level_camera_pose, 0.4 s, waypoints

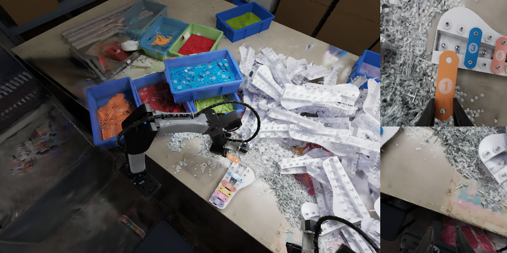R 329 677 -53, 10 92 38, 96 0 -27, 29. L 157 735 289, 38 90 -21, -43 -3 -90, 24. Camera 823, 0 87 50, 100 0 0
R582669237510592538596500473029 L539684322538590479457497410024

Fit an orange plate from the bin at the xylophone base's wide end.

R582669237510592538596500473028 L555691317540588474447498415020
